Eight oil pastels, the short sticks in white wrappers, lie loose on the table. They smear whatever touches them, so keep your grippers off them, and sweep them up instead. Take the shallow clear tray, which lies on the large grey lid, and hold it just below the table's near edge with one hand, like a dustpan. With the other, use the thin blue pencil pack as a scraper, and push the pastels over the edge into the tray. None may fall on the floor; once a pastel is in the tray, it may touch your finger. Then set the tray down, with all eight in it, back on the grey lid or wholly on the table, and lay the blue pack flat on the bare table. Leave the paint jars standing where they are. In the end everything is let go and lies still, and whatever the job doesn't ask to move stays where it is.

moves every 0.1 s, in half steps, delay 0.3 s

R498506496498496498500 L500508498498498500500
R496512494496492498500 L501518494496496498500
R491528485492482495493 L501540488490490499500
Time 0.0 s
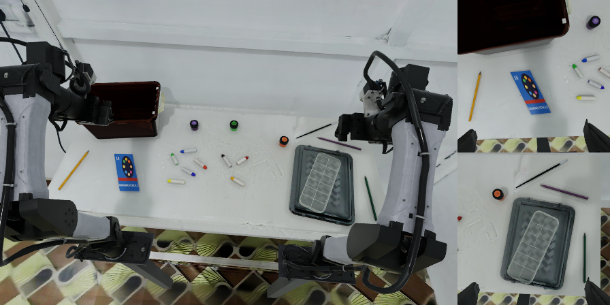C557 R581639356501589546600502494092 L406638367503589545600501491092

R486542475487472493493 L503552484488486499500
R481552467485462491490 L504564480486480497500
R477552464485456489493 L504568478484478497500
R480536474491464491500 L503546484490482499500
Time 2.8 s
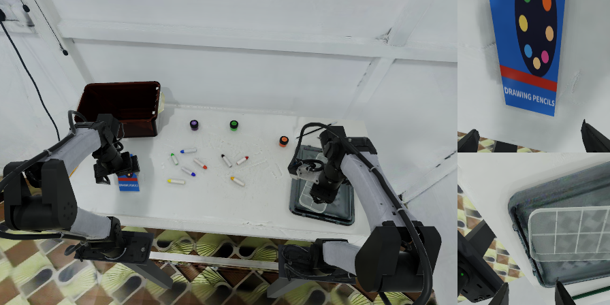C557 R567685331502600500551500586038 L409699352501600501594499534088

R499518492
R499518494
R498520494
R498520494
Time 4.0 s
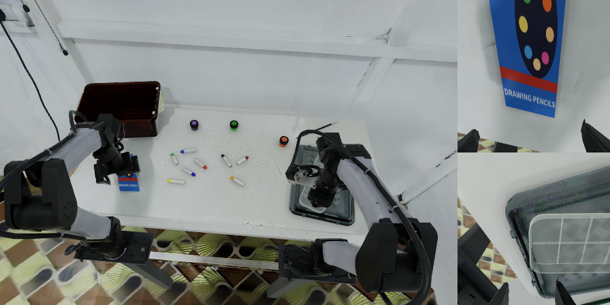C557 R567691331502600500549499587038 L409699352500600501594500534088

hold
hold
hold
hold
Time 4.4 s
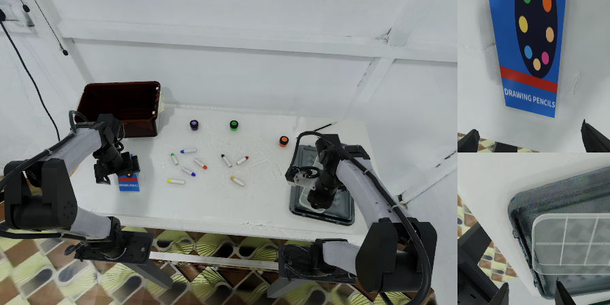C557 R567692330503600499548500588038 L409699352500600501594500534088

R500510502 L500510500500500500495
R498522502 L500518500
R498536500 L500532498
R498540498 L502536496
R498538496 L501534494
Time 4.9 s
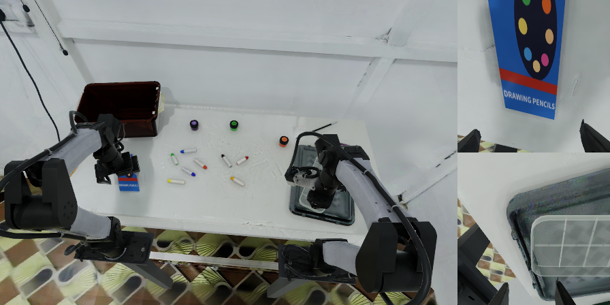C557 R566693330503600500548499588038 L409700352500600501594500534085

R498528496 L499524494
R500524496498500498491 L500520498
R500520498498502498491 L500518500
R500520498 L500518498
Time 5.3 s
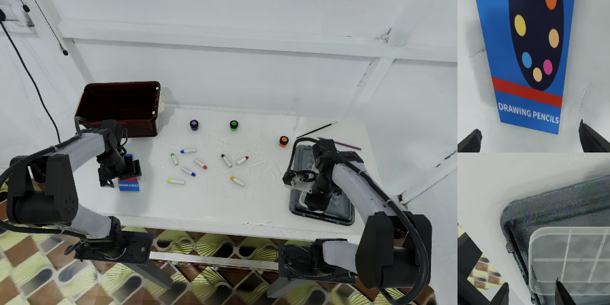C557 R566699331503600500547499588038 L409706352500600501594500534084

R500518498 L500516498
R500516496 L500512498
R502514496 L500510498
R502514498 L500510498
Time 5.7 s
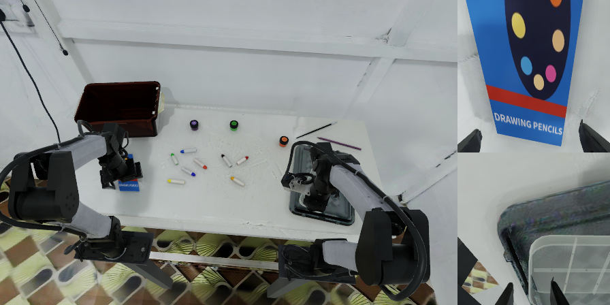C557 R566702331503600500546499589030 L409709352500600501594500534084

R500510498 L500508500
R500506498 L500504500
hold
hold
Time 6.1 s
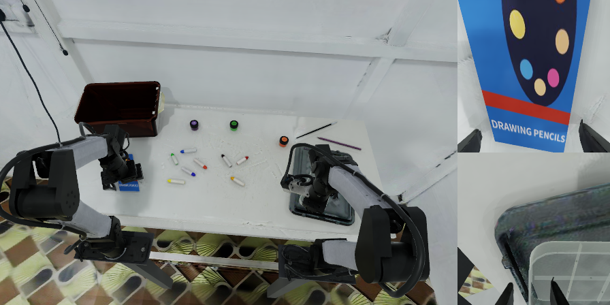C557 R566705331503600500546499589030 L409711352500600501594500534084

hold
R500502498498504500471 L500500500500502500474
R500502500500502500471 L500500500500502500474
R500502500500502500491 L500500500500500500488
L500500500500500500494
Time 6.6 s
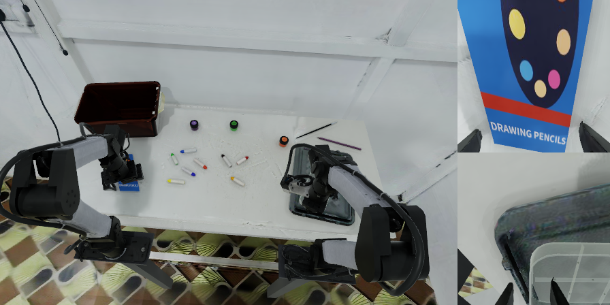C557 R566705330503600499546499589020 L409711352500600501594500534077

L500500500500500500494
L500500500500500500494
L500500500500500500504
hold
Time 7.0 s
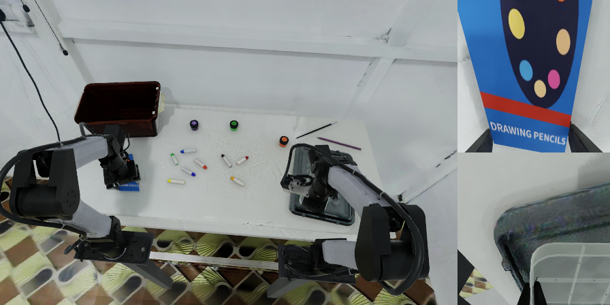C557 R566705330503600499547499588002 L409711352500600501594500534064

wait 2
R500496498 L500496500502500502500
R500490498 L500492500
R498478500500496500499 L500478500504500504500
R494466502500494500499 L500466500504500506500
R483460507504484500499 L498456504506506505500
R471456518508474501499 L497450514508512503500
R458460526510462501499 L498456526510524501500
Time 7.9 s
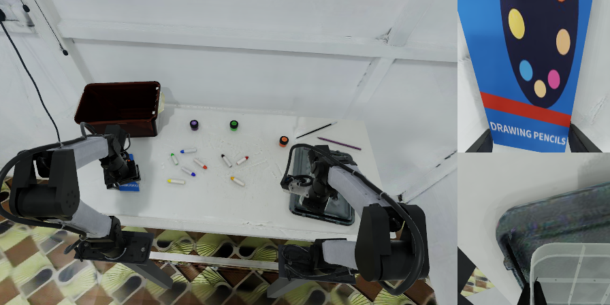C557 R566705329504600497547501588002 L410711351499600500594501533063

R452464528512454501499 L501462534512538501500
R448468524510450499499 L503470532510548501500
R448470522508448499499 L505474532508554501500
R446472521508448499499 L505476532508556499500
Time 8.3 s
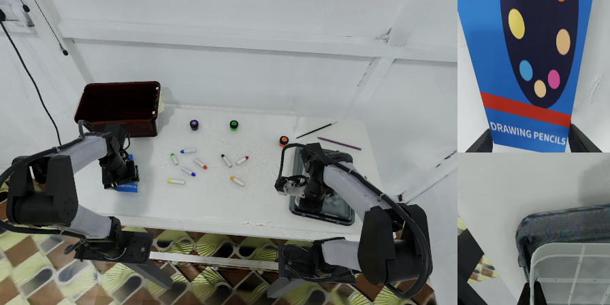C557 R561702329505600497534501594002 L410707349498600499596503528063

R447476515506448498499 L505478530508558499500
R445478511506448498499 L504480528506558499500
R445480509506448499499 L506482528506560499500
R442480505506448499499 L509484529506560499500
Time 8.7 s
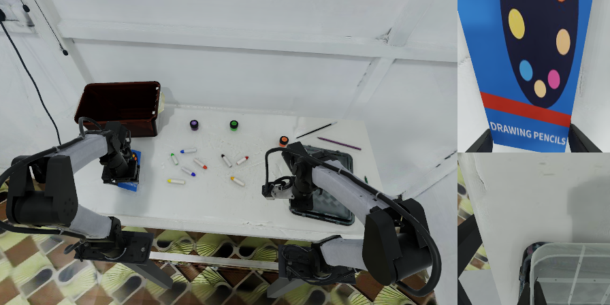C557 R552700330506600500507499600002 L410706351498600501600502505063

R440482503508446499499 L509484531506560498500
R440482503508446499499 L509484533508560497500
R438482503508448499499 L509484537510560497500
R438484501508448501499 L511484537510560497500
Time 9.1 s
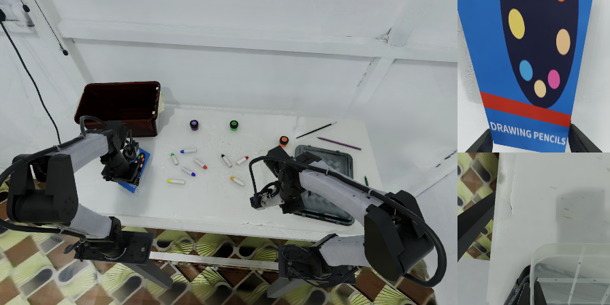C557 R543700328507600501479500598002 L411706352498600500597502478063

R437486495508448501499 L513484537508560495500
R439486489506448501499 L517488533508556495500
R437488485506446501499 L521490530505550494500
R435488485506446503499 L522494524503538492500
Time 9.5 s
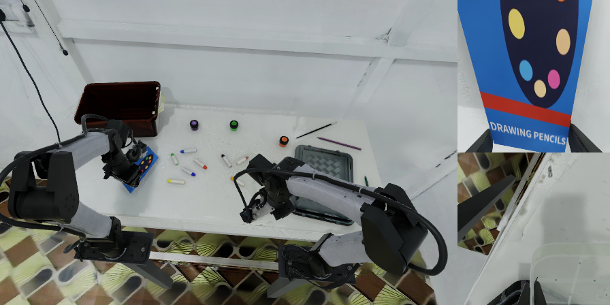C557 R534700325508600504453500588002 L411707354498600501588502452063

R434488483506446503499 L524494520503526492500
R436490479506448503499 L520490518505518492500
R438494475506448501499 L517488515507510493500
R441498469506448501499 L514488505508506497500
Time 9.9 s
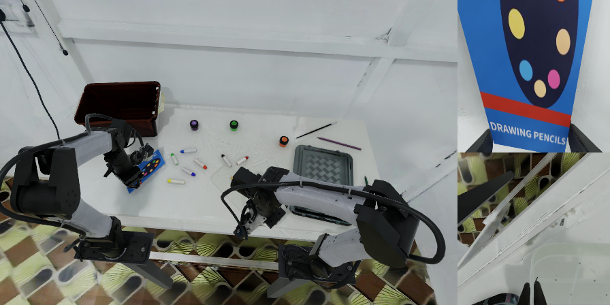C557 R526702320508599507430500571002 L412708354498600499576501435063

R443500467504446502499 L515488493508506499500
R445502463504446502499 L511488489506502499500
R446506458504446502499 L505490490
R448510460504450502499 L502492496
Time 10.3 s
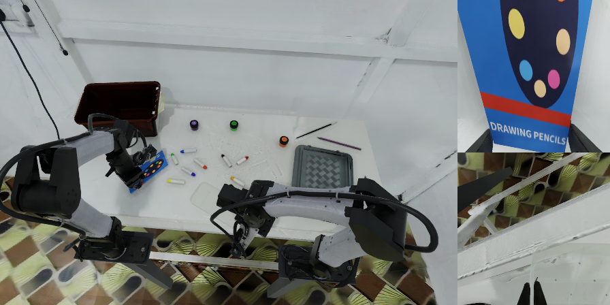C557 R518704313506599510413501549002 L414708354499600500572501431063

R455514462504454502499 L502492498
R466524473502464500499 L502490502
R477528484502474500499 L502490502
R491524493502484498499 L502492500
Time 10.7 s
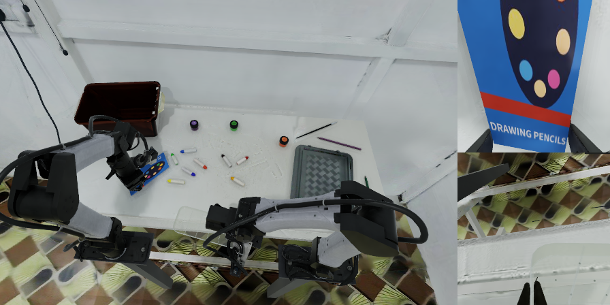C557 R510707305503599512403500524002 L415708352498600500571501430063

R500522498502490496499 L502496498
R498520504
R499520506
R501516506500498498499
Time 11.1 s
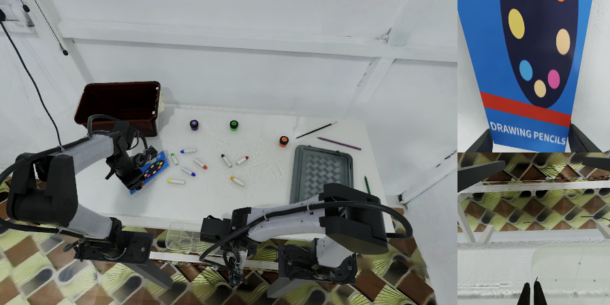C557 R506712302501599513401499512002 L415707353499600503572503430063

R500510504
R501506510
R501506514
R501506514
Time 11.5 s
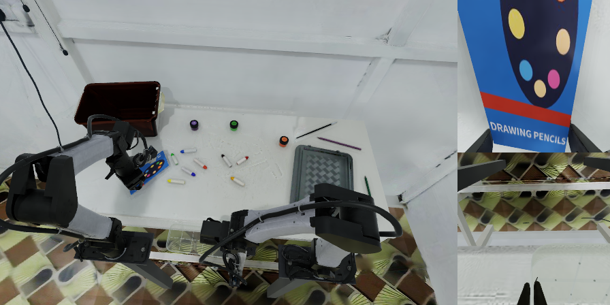C557 R506716302502599513401500511002 L415707353499600503572503430063

R501504514
R501500514
R499498512
R499498510
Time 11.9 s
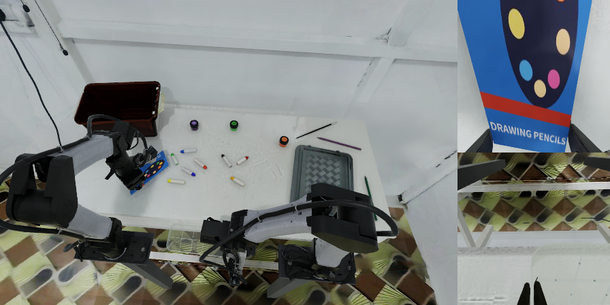C557 R506717303501599514401500511002 L415707353499600503572503430063

R499498508
R499498508
R499498508
R499498508
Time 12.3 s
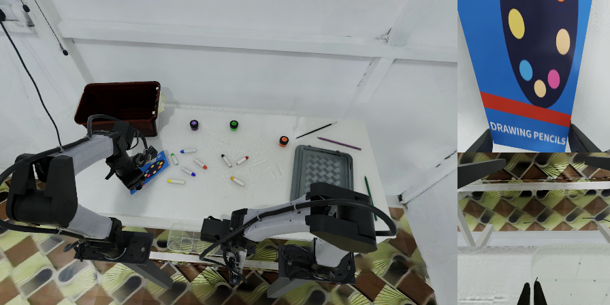C557 R506717304502599513401500511002 L415707353499600503572503430063

R498496504
R498496502
R496496502
R496496502
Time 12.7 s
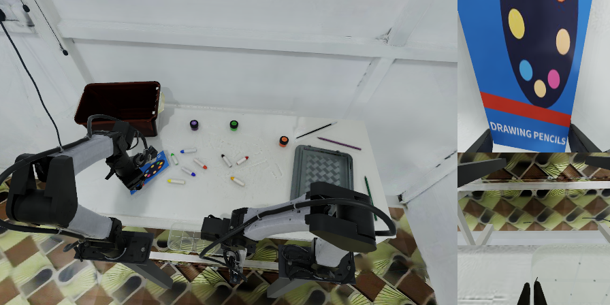C557 R506717304502599513401501510002 L415707353499600503572503430063

R496496500
R494496501
R494496501
R494496501 L506504496
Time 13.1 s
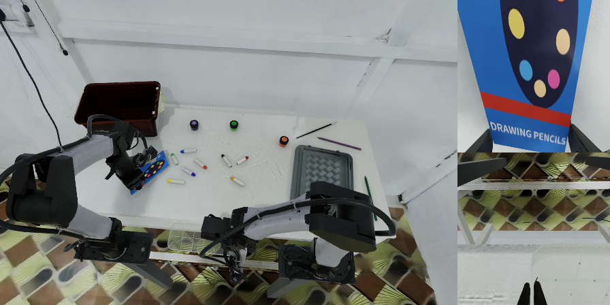C557 R507717305502599513400501510002 L415707353499600503572503430063

R494496501 L509506493
R494496501 L511508489
R496498500 L511506491
L511506493
L512506495
L510506499
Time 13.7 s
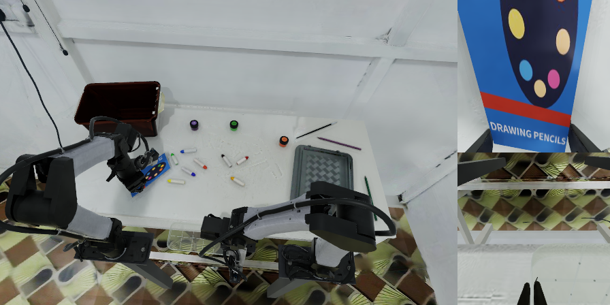C557 R506717305502599514400500510002 L416708351499600501571501430063

L506504503
L502500506
L501500508
L501500508
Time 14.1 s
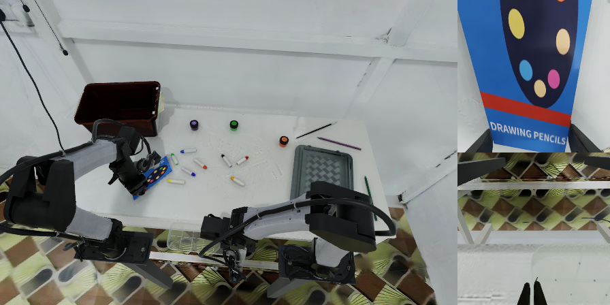C557 R506717305501599514400500510002 L418709349499600501571501430063

L501500506
hold
hold
hold
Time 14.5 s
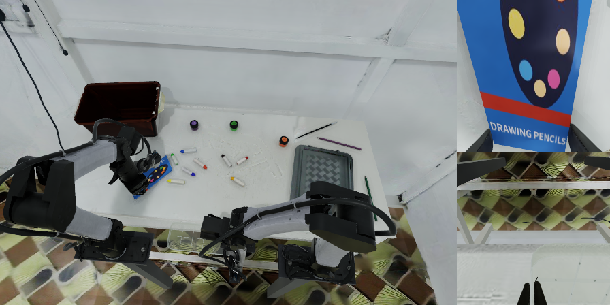C557 R506717305501599514400500510002 L418709349499600502572502430063

R500500504 L500504500
R501500508 L502508500502502500500
R501498516 L506512496500506502500
R502500520 L509514489498510502500
R500498520 L515510489498518502500
R500500518 L519506486498524502500
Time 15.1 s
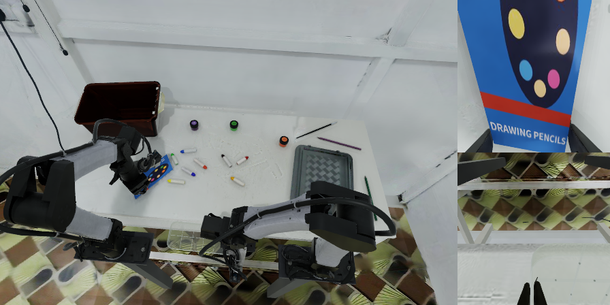C557 R506717305502599514401500510002 L419709350500600503571503430063

R499500514 L527504486498532502500
R499500512 L531502485500538502500
R499500512 L535500483500542502500
R499498512 L535500483500544502500
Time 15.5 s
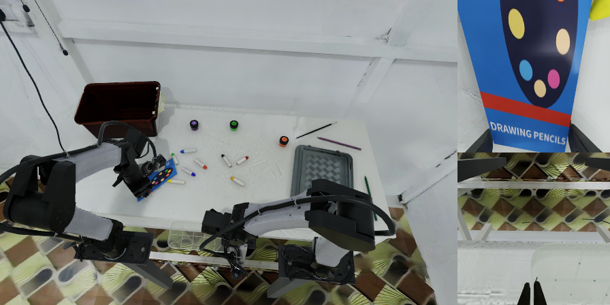C557 R507717307502599512400501508002 L422711348500600503565502424063

R499498512504504502499 L535500481500546500500
R499498512 L534500479500544502500
R499500512 L534500477500544500500
R499500512506504499499 L532500477500540500500
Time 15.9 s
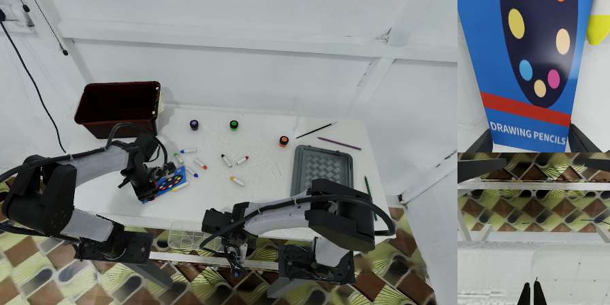C557 R507717307501599512400500508002 L429711346500600503548502412063

R499498512506504499499 L530500473500538500500
R499498512506504499499 L530500471500536500500
R499498510506502499499 L526500470500534500500
R499500510506502499499 L524500470500532502500
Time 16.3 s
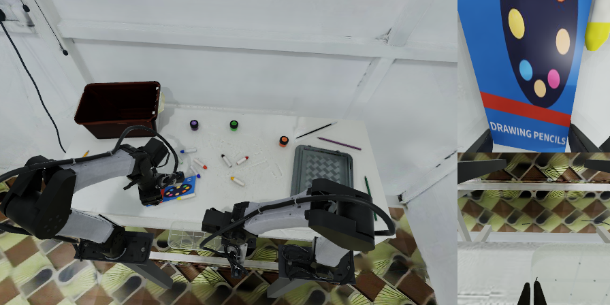C557 R507717307501599511400500508002 L435711342501600503528503404063

R499498510506502499499 L519500468498528502500
R501498510 L517502464498526502500
R499498510 L511502461498524502500
R499500510 L507502459498522502500
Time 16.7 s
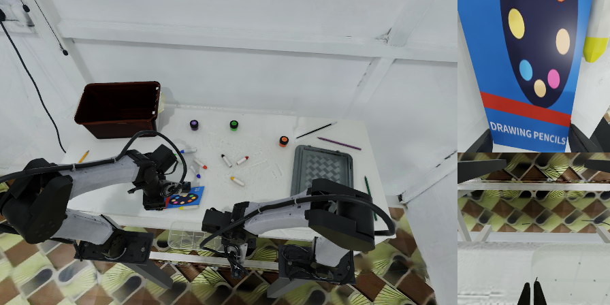C557 R507717307501599511400500508002 L440711337502600504511504401063

R499500510 L503498460498518502500
R501498510 L500498458498514502500
R501498508 L497494466498508502500
R501498508 L494492474
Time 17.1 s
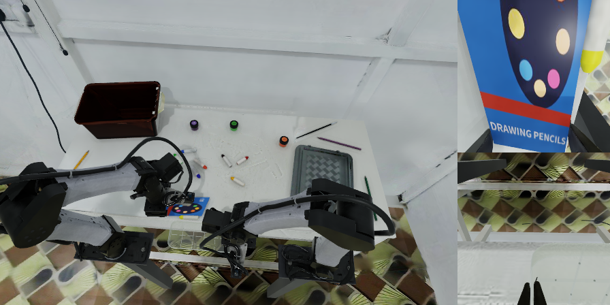C557 R507717307501599511400500508002 L443711332502600504498504400063

R501498508 L496486498498498498500
R501498508 L495480516
R501498508 L501478532498500494500
R501498508 L508474544499502492500
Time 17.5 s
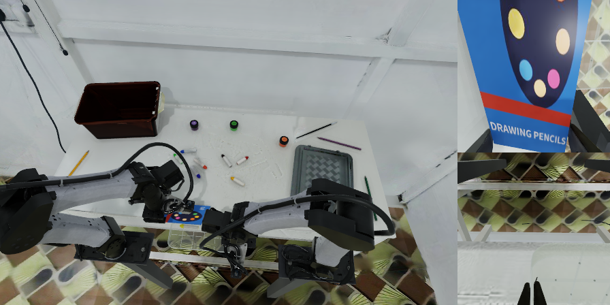C557 R506717307501599511400500508002 L444709327503600503492504400063

R501498508 L514474545501504492500
R501498508 L511478537499506494500
R501498508 L509480533499506494500
R501498508 L508482525500506496500
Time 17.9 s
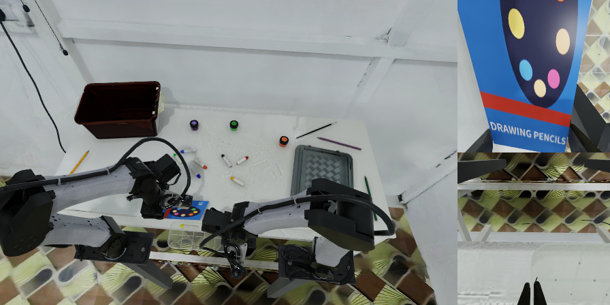C557 R506717307501599511400500508002 L443708330504600503495503400063

R501498508 L508484523500504496500
R501498508 L508486525
R501498508 L508486527
R501498508 L509484529
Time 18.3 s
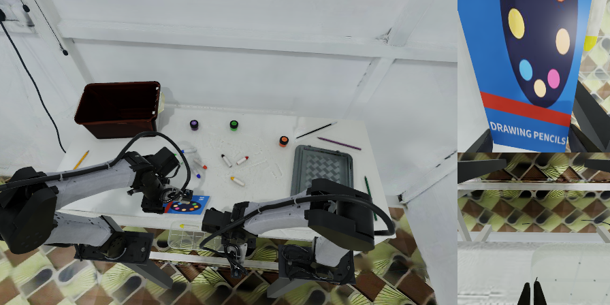C557 R506717307501599511400500508002 L443706333506600503494503400063

R501498508 L508484525
R501498508 L506486520
R501498508 L505488514
R501498508 L505490514
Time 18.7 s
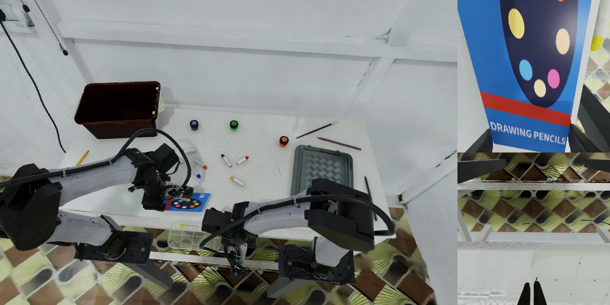C557 R506717307501599511400500508002 L444706336506600503494503400063

R501498508 L505490514
R501498508 L505490514
R501498508 L505490510
R501498508 L504494506
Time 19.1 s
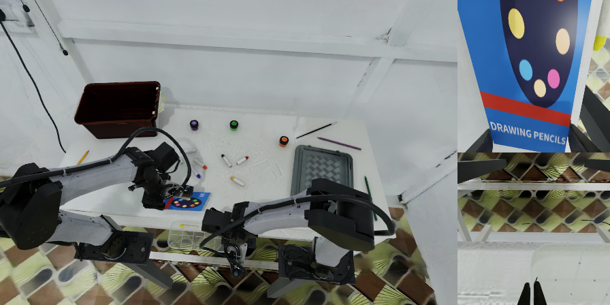C557 R506717307501599511400500508002 L444705336506600503493503400063

R501498508
R501498508
R501498508
R501498508
